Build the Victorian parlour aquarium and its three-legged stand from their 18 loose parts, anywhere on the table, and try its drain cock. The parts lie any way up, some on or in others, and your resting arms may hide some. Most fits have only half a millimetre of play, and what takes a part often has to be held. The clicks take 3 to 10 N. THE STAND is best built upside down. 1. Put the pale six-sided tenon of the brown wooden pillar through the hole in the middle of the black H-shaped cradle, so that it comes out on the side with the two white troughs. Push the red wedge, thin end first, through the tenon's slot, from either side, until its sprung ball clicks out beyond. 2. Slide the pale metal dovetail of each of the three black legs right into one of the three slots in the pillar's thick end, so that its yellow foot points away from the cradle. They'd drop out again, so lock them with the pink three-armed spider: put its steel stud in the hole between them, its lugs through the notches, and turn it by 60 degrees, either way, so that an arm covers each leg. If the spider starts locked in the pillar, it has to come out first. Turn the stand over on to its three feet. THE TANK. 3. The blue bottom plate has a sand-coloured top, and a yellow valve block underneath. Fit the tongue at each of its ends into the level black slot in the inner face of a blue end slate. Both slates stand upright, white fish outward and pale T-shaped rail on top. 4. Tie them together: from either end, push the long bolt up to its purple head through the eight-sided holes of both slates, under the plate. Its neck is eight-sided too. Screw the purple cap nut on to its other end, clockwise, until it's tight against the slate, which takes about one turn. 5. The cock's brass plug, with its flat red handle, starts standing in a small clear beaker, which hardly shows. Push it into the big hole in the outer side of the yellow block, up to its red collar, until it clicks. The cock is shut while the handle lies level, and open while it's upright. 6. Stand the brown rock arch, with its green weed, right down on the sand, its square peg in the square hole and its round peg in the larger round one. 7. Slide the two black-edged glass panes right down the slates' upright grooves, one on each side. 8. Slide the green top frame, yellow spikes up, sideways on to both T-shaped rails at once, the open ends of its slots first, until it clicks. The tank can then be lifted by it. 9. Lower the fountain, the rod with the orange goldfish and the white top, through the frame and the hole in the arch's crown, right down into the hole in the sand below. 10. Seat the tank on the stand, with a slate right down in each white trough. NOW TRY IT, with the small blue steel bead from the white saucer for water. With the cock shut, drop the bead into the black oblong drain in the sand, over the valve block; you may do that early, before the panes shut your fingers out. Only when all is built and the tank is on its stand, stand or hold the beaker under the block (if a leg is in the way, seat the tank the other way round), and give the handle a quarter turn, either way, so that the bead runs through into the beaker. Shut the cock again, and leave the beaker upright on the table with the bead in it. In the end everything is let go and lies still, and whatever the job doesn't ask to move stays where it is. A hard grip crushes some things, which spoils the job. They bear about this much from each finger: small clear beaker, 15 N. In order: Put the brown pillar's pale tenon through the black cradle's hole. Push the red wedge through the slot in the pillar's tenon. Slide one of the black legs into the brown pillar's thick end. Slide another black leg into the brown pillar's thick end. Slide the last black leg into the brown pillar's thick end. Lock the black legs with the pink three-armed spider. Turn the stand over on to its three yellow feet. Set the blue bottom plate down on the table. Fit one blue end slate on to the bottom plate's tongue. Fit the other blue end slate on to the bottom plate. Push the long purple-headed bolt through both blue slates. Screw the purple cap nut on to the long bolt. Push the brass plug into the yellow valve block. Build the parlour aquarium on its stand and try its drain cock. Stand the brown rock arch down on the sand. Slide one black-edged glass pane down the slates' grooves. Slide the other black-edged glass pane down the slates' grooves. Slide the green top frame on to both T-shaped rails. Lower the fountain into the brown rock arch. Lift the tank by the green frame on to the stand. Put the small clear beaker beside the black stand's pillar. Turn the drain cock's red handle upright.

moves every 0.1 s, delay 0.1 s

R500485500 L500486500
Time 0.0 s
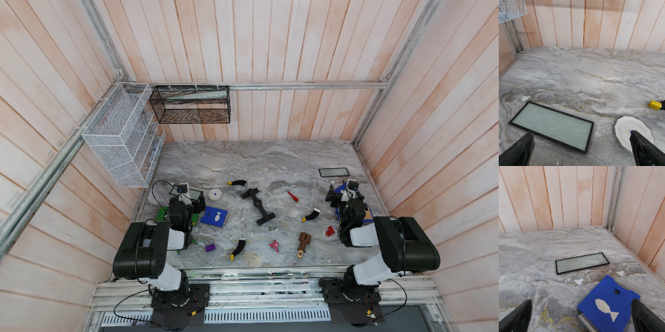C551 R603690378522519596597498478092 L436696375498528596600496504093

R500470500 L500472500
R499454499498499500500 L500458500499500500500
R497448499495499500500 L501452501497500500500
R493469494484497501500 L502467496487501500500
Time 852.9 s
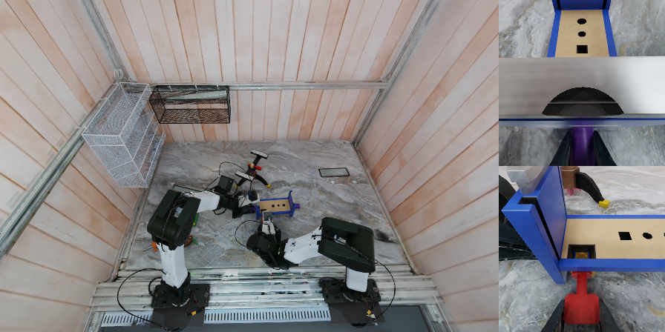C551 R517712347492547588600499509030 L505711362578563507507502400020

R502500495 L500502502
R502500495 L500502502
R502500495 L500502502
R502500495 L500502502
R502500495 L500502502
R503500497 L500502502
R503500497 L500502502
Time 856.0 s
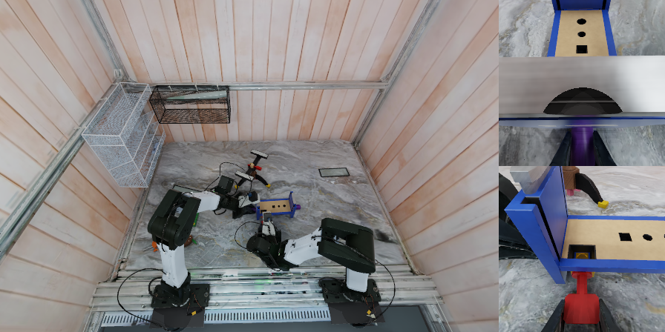C551 R517712346493546588600498509030 L506711362578562506506502400020

R500500502 L499501502499497500490
R500500502 L499501502499497500490
L498500502499497500490
L498500502
L498500502
L498501502
L498501502
L499500502
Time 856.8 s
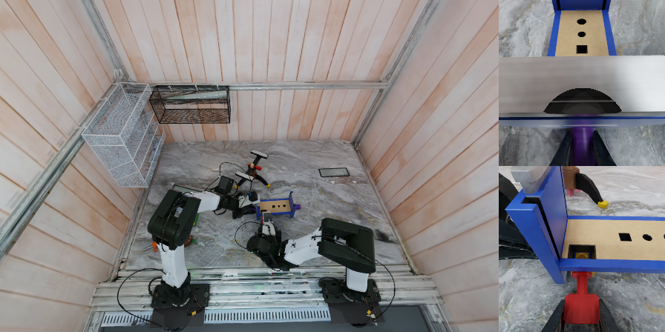C551 R517712346493546588600498510030 L506712361578562506506502400020

L499500502
L499500502
R501500498499500501523 L498500502
R503499496500500500523 L498500502
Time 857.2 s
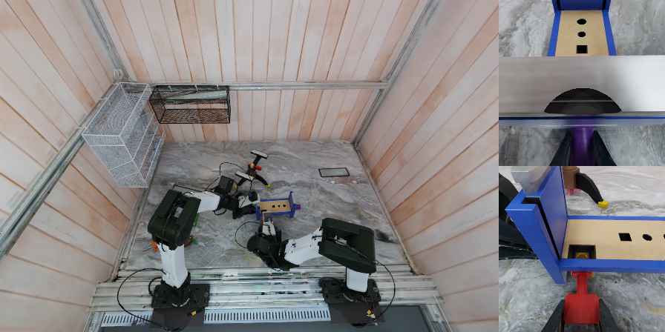C551 R518712346492547588599498510032 L506712361578562506507501400020

R502499496500500500517 L499500502
R500502497 L499500502
R499504498 L499500502
R498504498 L499500502
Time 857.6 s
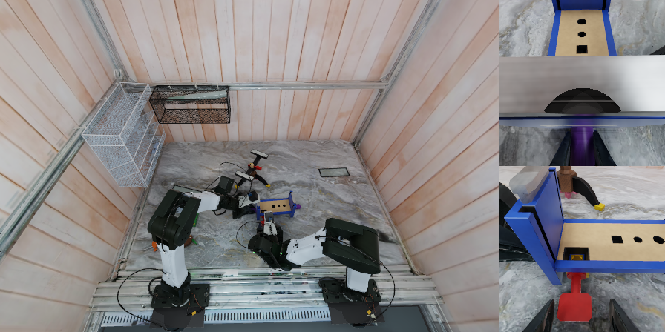C551 R519711346493546589600497509051 L506712361578562506508500400020

R498504498 L499500502
R497504498 L499500502
R497504498 L499500502
R497504498 L499500502
R497504498 L499500502
R497504498 L499500502
R498504498 L499500502
R498504499 L499500502
R498504499 L499500502
R498504499 L499500502
R498504498 L499500502501499500514
R498504499 L499501501500500500506
R498504499 L499498502500500500515
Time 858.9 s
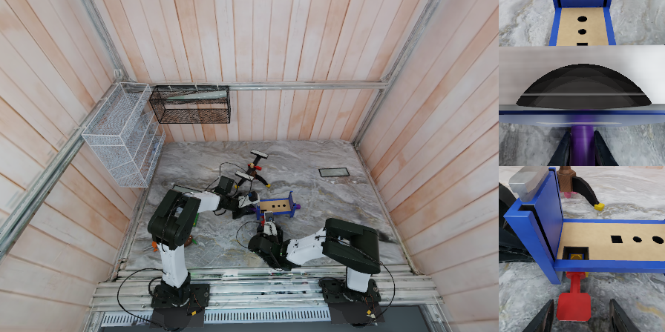C551 R519711346493546589600497509051 L504714361576565506509500400029

R498504499 L502487505502501496508
R498504499 L500484504501501496512
R498504499 L498482503501501496506
R498503499 L497478502501501496507
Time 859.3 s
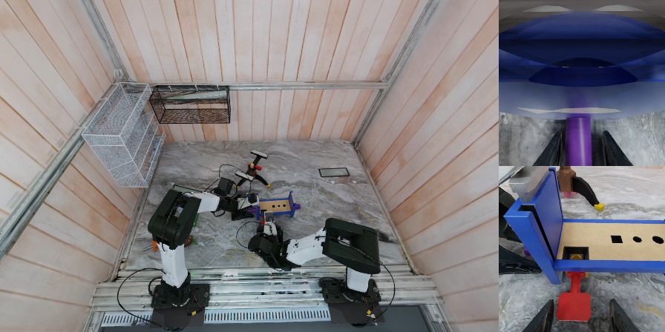C551 R519711346493546589600497509051 L503715360575565506508500400042

R498504499 L495473503502501496500
R498503499 L491465503503501495500
R498503499 L488457505503501494500
R498503499 L486450506505501493500
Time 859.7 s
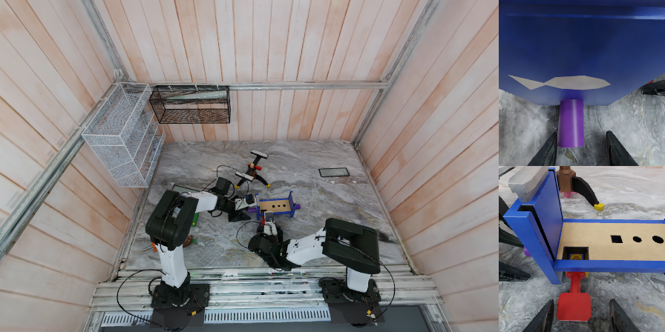C551 R519711346493546589600498509051 L498714358573569503509496400046

R498503499 L488445508506502492500
R498503499 L497450509507502490500
R498503499 L504457510507503490500
R498503499 L510464508507503489500
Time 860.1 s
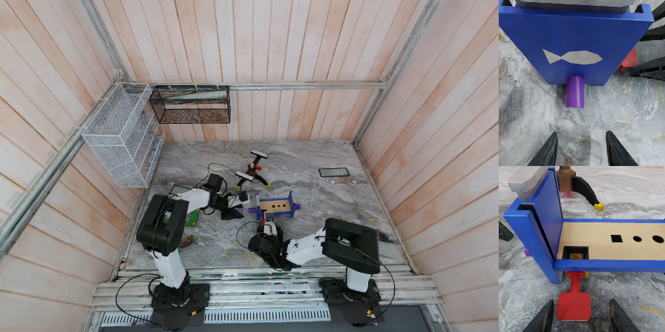C551 R519711346493546588600497509051 L492709358571570504510495401046

R498502499 L512465509507503489500
R498500500 L512464512508502489500
R498500500 L512464512508502489500
L512464513508502488500
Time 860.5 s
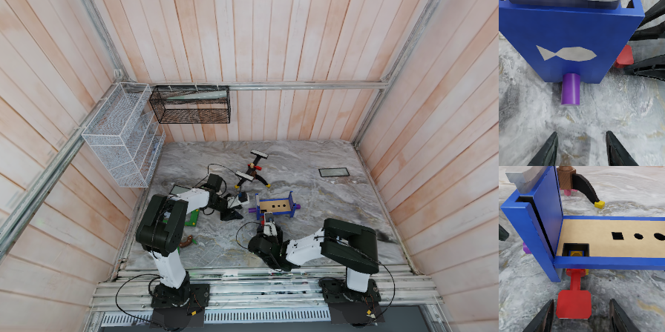C551 R519712346493546588600497509051 L492710357571571503509494401046

L513464513508502488500
L513464513508502488500
L513464513508502488500
L513464513508502488500
R498499500 L513464513508502488500
L512466512508502489500
L510473509506501491500
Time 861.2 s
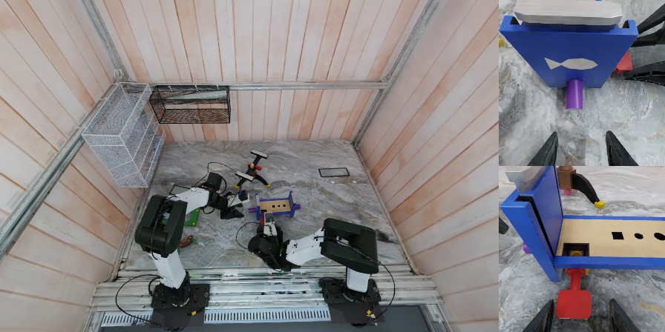C551 R519712346493546588600497509051 L494705359574567505508499400046

L506484504502501493500
L504492501500501495500
L504494501499501496500
L504494501499500496500
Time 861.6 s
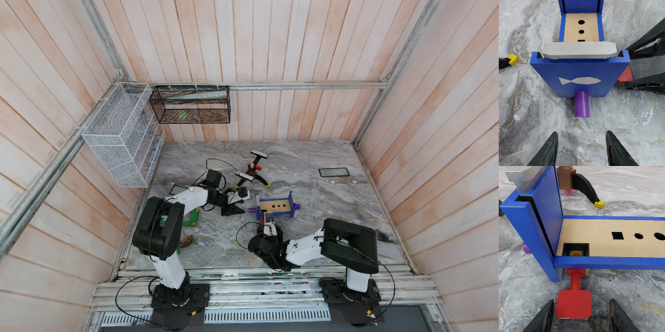C551 R519712346493546588600497509051 L494702360575565507508501400046

L504495500499500496500
L503496499499500496500
L504496499499501496500
L504496499499501496500
L503496499499501496500
L503496499499500496500
L503496499499500497500
L503496499499500497500
L503496499499500497500
L503496499499500497500
L503497499499500497500
R500497496 L496494504495495501500
R501495492 L489491509491490505500
